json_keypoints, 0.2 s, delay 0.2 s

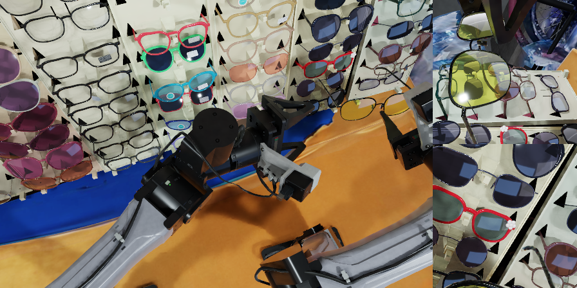R 184 -389 345, 94 -8 -34, 9 -88 46, 61. L 199 -214 337, 9 -98 -16, -43 11 -89, 80. Camera 47 -21 801, 34 -10 -94, -28 -96 0
{"right": {"points": [71.8, -379.3, 385.4, 180.7, -353.2, 326.2, 188.0, -424.8, 363.5]}, "left": {"points": [187.8, -96.1, 356.7, 177.1, -208.5, 292.2, 220.7, -219.3, 382.1]}}

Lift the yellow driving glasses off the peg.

{"right": {"points": [71.9, -379.1, 385.6, 181.1, -355.8, 327.8, 187.8, -421.9, 362.4]}, "left": {"points": [189.9, -112.8, 363.7, 179.6, -227.9, 304.1, 220.4, -235.2, 395.3]}}
